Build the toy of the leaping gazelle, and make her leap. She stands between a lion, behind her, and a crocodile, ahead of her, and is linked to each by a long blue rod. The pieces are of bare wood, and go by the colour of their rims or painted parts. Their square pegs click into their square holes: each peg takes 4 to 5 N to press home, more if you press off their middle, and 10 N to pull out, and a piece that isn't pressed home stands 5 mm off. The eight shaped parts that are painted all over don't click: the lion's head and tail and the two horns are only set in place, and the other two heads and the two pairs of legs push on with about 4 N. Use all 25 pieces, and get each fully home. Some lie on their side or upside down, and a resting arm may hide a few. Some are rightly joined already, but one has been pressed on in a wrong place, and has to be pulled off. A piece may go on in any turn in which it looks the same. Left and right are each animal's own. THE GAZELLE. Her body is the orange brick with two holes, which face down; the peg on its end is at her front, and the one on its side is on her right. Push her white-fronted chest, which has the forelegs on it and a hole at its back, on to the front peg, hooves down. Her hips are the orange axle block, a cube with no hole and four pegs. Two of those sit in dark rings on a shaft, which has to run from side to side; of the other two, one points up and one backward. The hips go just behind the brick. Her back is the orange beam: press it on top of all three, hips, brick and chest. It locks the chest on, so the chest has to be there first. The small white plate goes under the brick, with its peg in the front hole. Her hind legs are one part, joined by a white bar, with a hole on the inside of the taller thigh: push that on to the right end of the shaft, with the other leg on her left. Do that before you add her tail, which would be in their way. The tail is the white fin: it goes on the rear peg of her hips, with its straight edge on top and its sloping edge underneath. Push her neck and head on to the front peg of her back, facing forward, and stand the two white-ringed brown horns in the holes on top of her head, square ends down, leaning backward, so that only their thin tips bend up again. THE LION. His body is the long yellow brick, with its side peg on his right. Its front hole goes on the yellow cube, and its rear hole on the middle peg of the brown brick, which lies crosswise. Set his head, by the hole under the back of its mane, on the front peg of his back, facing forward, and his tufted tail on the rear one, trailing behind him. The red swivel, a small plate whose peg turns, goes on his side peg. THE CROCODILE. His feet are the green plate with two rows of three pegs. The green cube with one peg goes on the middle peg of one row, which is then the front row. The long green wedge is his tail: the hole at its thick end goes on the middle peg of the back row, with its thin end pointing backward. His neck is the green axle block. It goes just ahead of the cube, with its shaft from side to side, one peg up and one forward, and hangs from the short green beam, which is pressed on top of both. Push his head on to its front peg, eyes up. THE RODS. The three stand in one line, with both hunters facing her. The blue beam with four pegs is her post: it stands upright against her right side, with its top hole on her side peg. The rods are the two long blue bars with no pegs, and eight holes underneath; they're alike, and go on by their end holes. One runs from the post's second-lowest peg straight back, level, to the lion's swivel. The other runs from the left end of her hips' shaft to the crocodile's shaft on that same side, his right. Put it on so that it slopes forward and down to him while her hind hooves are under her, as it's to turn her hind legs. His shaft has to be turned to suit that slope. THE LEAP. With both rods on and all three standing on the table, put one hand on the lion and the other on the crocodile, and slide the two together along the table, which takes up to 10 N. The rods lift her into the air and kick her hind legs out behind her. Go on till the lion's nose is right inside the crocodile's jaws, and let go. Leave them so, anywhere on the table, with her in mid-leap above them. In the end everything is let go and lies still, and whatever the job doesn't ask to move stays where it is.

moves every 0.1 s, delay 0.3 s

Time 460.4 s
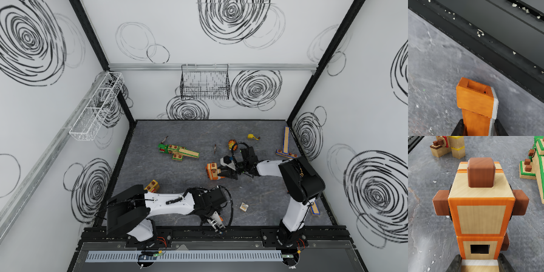C550 R519705357408540499499501600031 L516712307538592506420536451025

R522434505478516506490 L499438567515467472490
R524425501477516509490 L491436567516466471490
R524424497476515510490 L485436564516466470490
R524426491476514511490 L478435559516468470490
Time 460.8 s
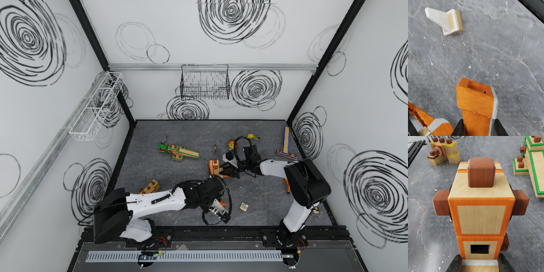C550 R524696358408539504512516598031 L518697323552581528445557439025

R525428487475514511490 L474433556516468470490
R522433485479512511490 L473434551516471470490
R519436486483511510490 L475436547517474471490
R508451491491508508490 L485458541513481478490
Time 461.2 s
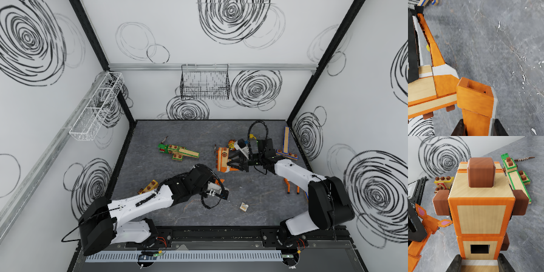C550 R532674357406532514526536590031 L512681341557561556484574435025

R498463496496505506490 L495476536510487485490
R491479499498502504490 L500488524506493492490
R487487503501500503490 L499494514503496496490
R490487504503500502490 L498490508504497496490
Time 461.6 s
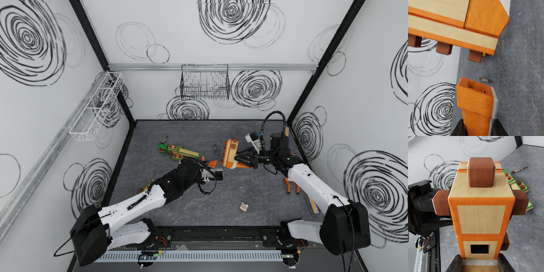C550 R536659354406526520531549581031 L507671353554543573513581443025

R494488506505501502490 L497487507504498496490
R498489508505502501490 L497488506504498496490
R498488507506502501490 L497488506504498496490
R498489507506501501490 L498488505504498496490
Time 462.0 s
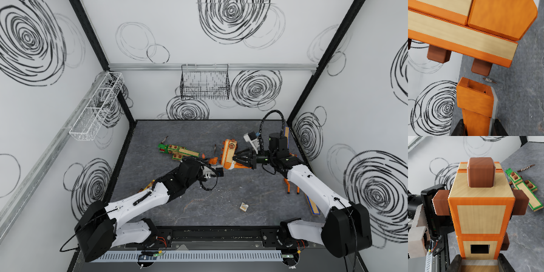C550 R533659352405526518529553580031 L508672355553543573514581443025

R498489507506501501490 L498488506504498496490
R498488506506501501490 L498487506504498496490
R498488506505501501490 L498487506504498496490
R498488506506501501490 L498488505503498497490
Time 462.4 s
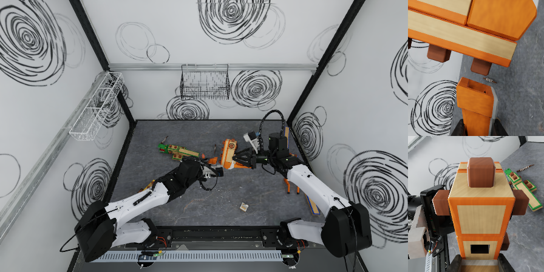C550 R533659353405526518530553580031 L507672355553543574514581443025

R498488506506501501490 L498488505503498497490
R499489506505501501490 L498488505503498496490
R499489506505501501490 L498488506503498496490
R499488506505501501490 L498488505503498497490
R498489506505501501490 L498488505504498497490
R498489506505501501490 L498488505504498497490
R499489506505501501490 L498488505504498497490
R499489505505501501490 L498488505504498497490
R499489505505501501490 L498488505503498497490
R499489506505501501490 L498489505503498497490
R499489505505501501490 L498490504503499497490
R499489505505501501490 L498490504503499497490
R499489505505501501490 L498491503502499498490
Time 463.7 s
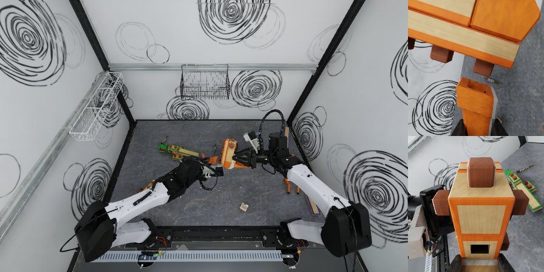C550 R533659353405526518530553580031 L507672355553542574515581444025

R499489505505501501490 L499492502
R499489506505501501490 L499493502
R499491505505501501490 L499493502
R499493504504501501490 L499493502
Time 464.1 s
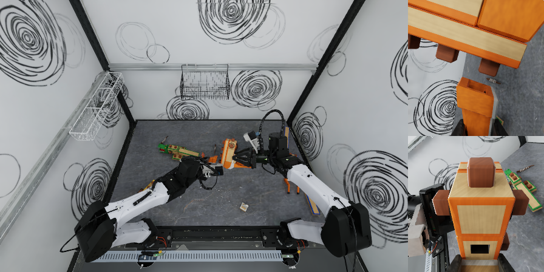C550 R533659353405526519530553580031 L507671356552541575516581444025

R499495503 L499493502
R499496503 L499493502
R499496502 L499493502
R499496502 L499493502
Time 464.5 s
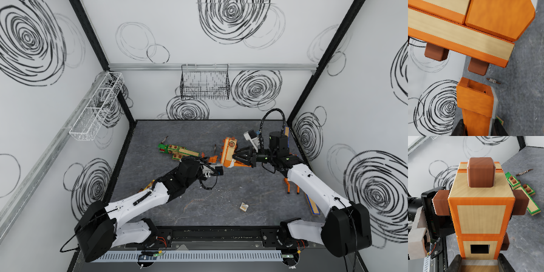C550 R533657354405525519530551581031 L507671356552541575516581444025

R499496502 L500493501
R499497502 L500493501
R499497502 L501493500
R499496502 L501493501
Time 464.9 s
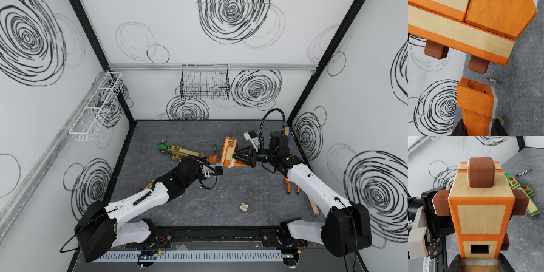C550 R533657354405525520530551581031 L507671356552541575516581444025

R499497498 L501493500
R498497495503502500490 L501494501
R498497494503502500490 L501494501
R499497494503502500490 L501494500
R501498497 L501494500
R499500501 L501493501
R497501504 L501494501
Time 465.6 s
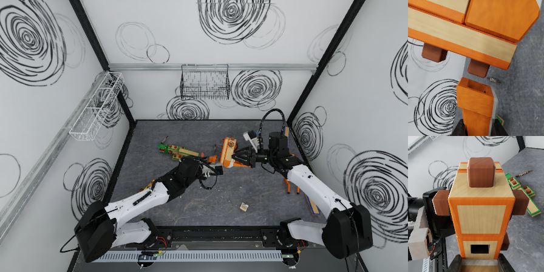C550 R532656353405525521530549581031 L507671356552541575516582444025

R496500506501502500490 L501494500
R496500506 L501494501
R497500506 L501493500
R498498504 L501493501
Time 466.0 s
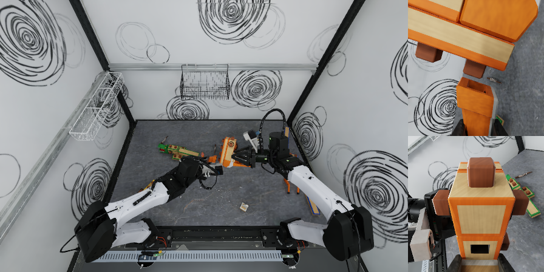C550 R532656353405525521531549581031 L507671356552541575516582444025

R499497504 L501494501
R499497503 L501494501
R499497503 L501494500
R499497503 L501493500
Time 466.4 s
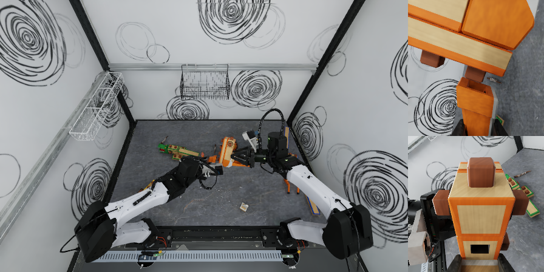C550 R531657354406525522532550580031 L507671356552541575516582444025

R499497503 L501494500
R499497503 L501494501
R499498503 L501494501
R499498502 L501493501
L501494500
L501494500
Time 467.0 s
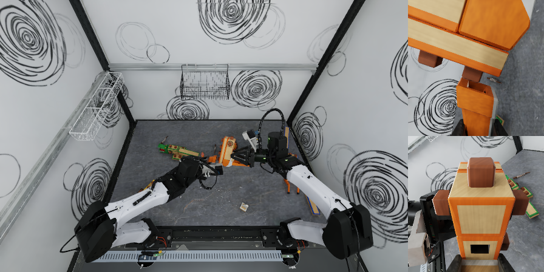C550 R531656354406525523532549581031 L507671356552541575516582444025

L501494501
L501494501
L501494501
L501494501
L501494501
L501494500
L501494500
L501494500
L501495501
L501495501
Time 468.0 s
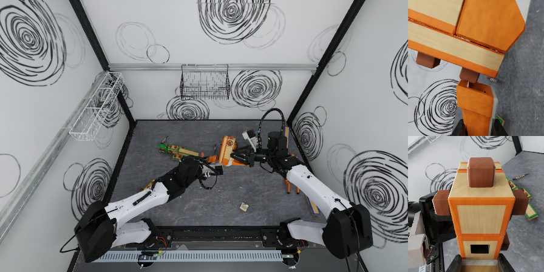C550 R531656355406525523532549581031 L507671356552540575517582445025

L501495501
L501495501
L501496501
R501504496499500499490 L501496500
R502506493497500498490 L501496500
R503508490496500498490 L500497500
R504509489495500498490 L500497500
R504507490497500498490 L501497500
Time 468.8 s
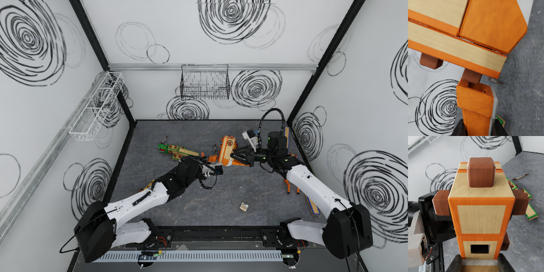C550 R531656354406525523533549581031 L507670356552540575517582445025

R503507491497500499490 L501497500
R502506494499500499490 L501498500
R501505498 L500498500
R500503500501500500490 L500498500
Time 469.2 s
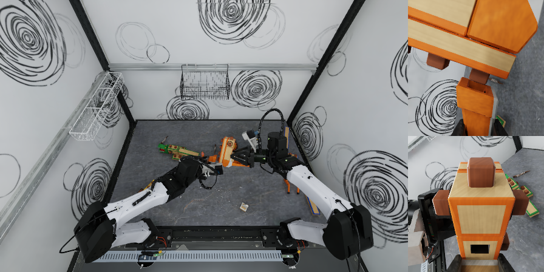C550 R531656354406526523533550580031 L507670356552540575517582445025

R499502501 L501498500
R500503501 L501498500
R500504501 L500498500
R500504500 L500498500
R501503500 L501498500
R501503499 L501498500
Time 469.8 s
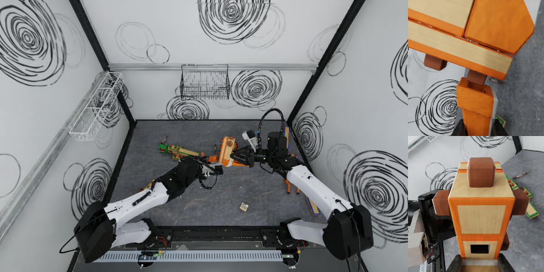C550 R531656354406525523533549581031 L507670356552540575517582445025

R501503499 L500498500
R501503499 L500498500
R501503499
R501503499
R501503499 L501498500
R501503499
R501503499
R500503499
R501503499
R501503499
R500503499
R500503499
R500503499
R501503499
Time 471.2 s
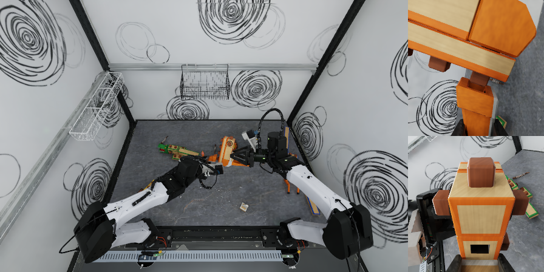C550 R531656354406525523533549581031 L507669356552539576518582446025

R501503499
R500502499
R500502499
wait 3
R499501500
R498499501
R498499502
R497499501
R497498502501499500490
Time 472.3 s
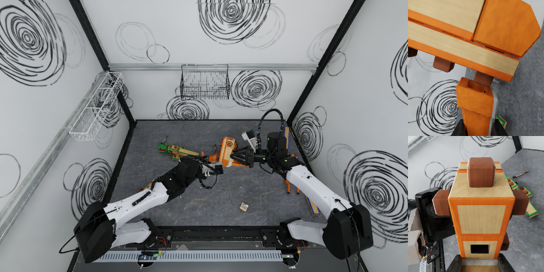C550 R531657354406526523533549580031 L507669356552539576518582446025

R496498502
R496498503
R496497502
R496496503503499501490
R495495503503499501490
R494496503
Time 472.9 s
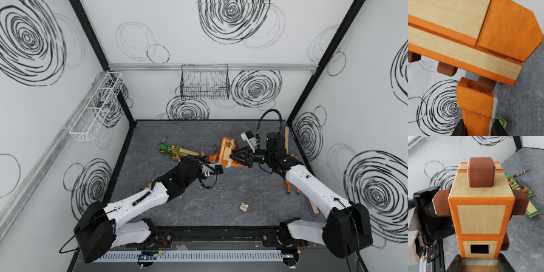C550 R530658354406526522533550580031 L507669356552539576518582446025

R494496503
R496503503497501498490
R497509503494502497490
R495503497494499499490
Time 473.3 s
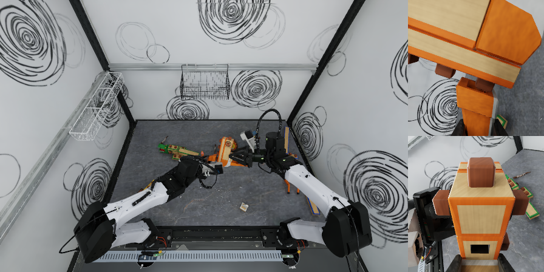C550 R529657355406526522532548581031 L506669357551539576518582446025

R493494491496495502490 L502500499
R494485496501497503490 L502499499
R495479502505498504490 L502499499
R497483505505501502490 L503499499
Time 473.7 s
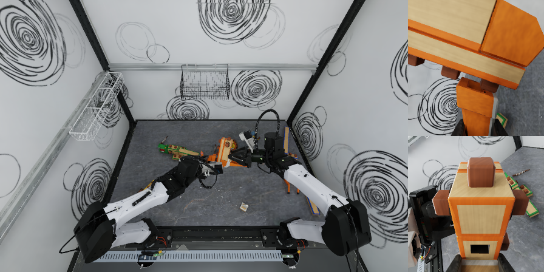C550 R529659355406527522533549580031 L506670357550539577518582446025

R498486508504502501490 L503499499
R499489510504504500490 L503500499
R500491512504505499490 L503500499
R500491511503504500490 L503500498
R499491507502502500490 L503500498
R497491502501500501490 L503500498
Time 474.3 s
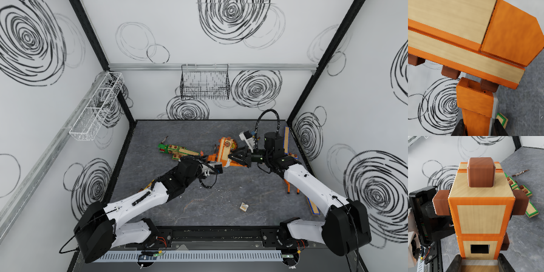C550 R529659355407527523534549580031 L506669357550539577518582446025

R496491499500498502490 L502500499
R496491498500497502490 L502500499
R496491498500498502490 L502500499
R496491498 L503500498
R496491498500498502490 L503500498
R496491498500498502490 L503500499
R496491498500497502490 L502500499
R496491498500497502490 L502500499
R496491498500497502490 L503500498
R496491498 L503500498
R496491498 L503500499
R496491498 L502500499
R496492498 L502500499
R497493497 L503501498
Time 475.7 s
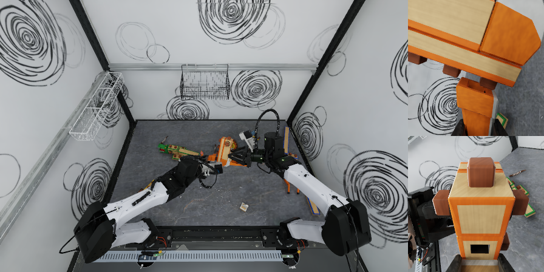C550 R529659356407528524535549580031 L506669357550539577518582446025

R497494496 L503502497
R497494496 L503502497
R497495496 L503502497
R497494496 L503502497
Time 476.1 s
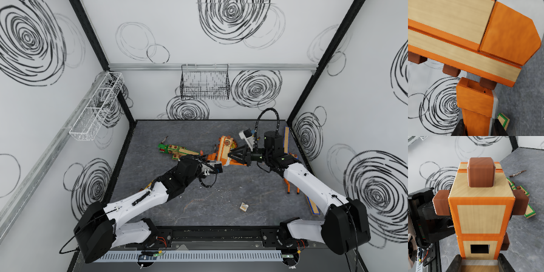C550 R529658356407528524535550579031 L506669358550538577519582447025

R497495496 L503502497
R497495496 L503502497
R497495496 L503502497
R497495496 L503502497
R497495496 L503502497
R497495496 L503502497
R497495496 L502502498
R498495496 L502502498
R498495496 L502502498
R506498497500499500490 L498503500500499501490
R512500497499500500490 L495504502500497501490
R516502497499501499490 L492505503500496502490
R515503499499503499490 L492504503500496502490
R514505502500504497490 L491504504500495502490
R512508504500505497490 L492503503500496502490
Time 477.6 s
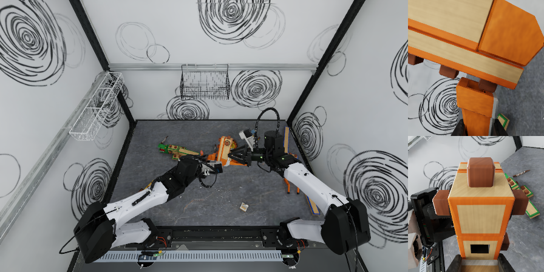C550 R529657355406526520531551580031 L506669357551539577519582446025

R511509507500506496490 L494502502500497501490
R512508505499504497490 L496502501500498501490
R512507503498502498490 L499501500501499500490
R511507503498502498490
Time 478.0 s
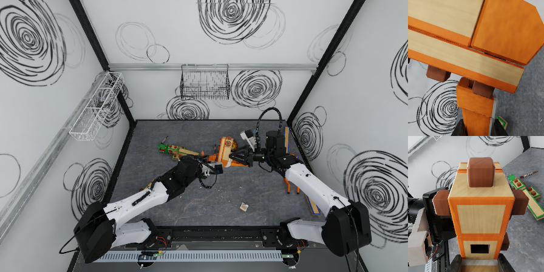C550 R529656353405524518528551581031 L507669357553539576518582446025

R510507504499503497490 L497501502
R508508505499503497490 L495501503501497501490
R506507507501504497490 L495502503501497501490
R504505508504504497490 L495501503501497501490
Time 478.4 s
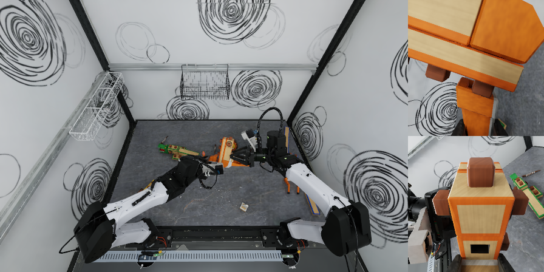C550 R530655353404523516526552581031 L508669356555538574518582445025

R502504510506504497490 L494502503501497501490
R502504510505504497490 L494502503501497501490
R503504510505504497490 L494502503501497501490
R503504510504505497490 L495501503501497501490
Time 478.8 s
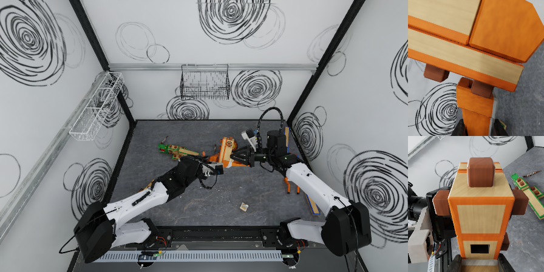C550 R530655352404523516526551582031 L508669356555538574518582445025

R503505510504505497490 L495502503501497501490
R503505510504505497490 L495502502501497501490
R503505510504505497490 L495502503501497501490
R503505510504505497490 L495502502500497501490
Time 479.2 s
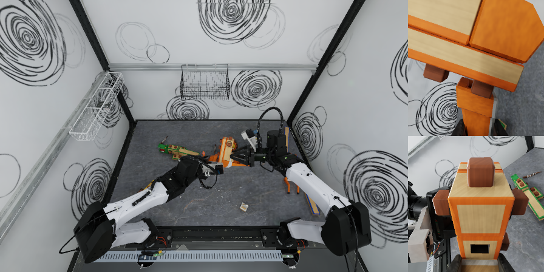C550 R530655352404523516526550583031 L508668356554538575518582445025

R503505510503505497490 L495503502500497501490
R503505510503505497490 L495502502500497501490
R503505509503505497490 L495502502
R504505509503505497490 L495502502
R504505509503505497490 L495502502
R504505509502505497490 L496502502
R504505509502505497490 L496502502
R504505509502505497490 L496503502
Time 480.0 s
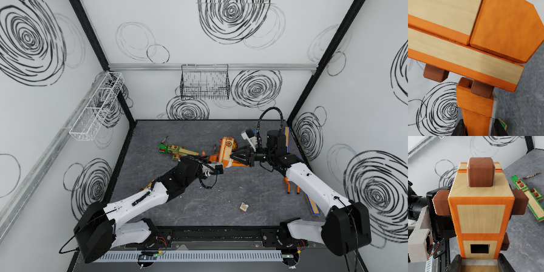C550 R530655352404523516525549583031 L508668356554538575518582445025

R504505509502505497490 L496502502
R504505509502505497490 L496502502
R504505509502505497490 L496502502
R504505509501505497490 L496502502
R504505509501505497490 L496502502
R504506508500505497490 L496502502
R504507507500504498490 L497502501
